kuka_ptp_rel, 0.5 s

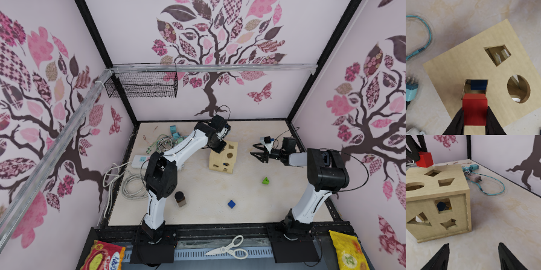R joints -9 107 47 19 -66 -37, 398 -212 114, 45 86 -26, 89 -46 -1, 58. L joints -38 114 104 -53 3 5, 378 -4 176, 33 -31 -89, -69 -72 0, 24. Camera -139 85 884, 65 -1 -76, -2 -100 -1

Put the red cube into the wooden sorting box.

R: PTP_REL {A1 -0.05, A2 0.02, A3 0.53, A4 -1.57, A5 -0.12, A6 -0.93}
R: GRIP(58.9)
L: PTP_REL {A1 0.02, A2 -0.12, A3 -0.16, A4 0.18, A5 0.04, A6 0.14}
L: GRIP(0.0)
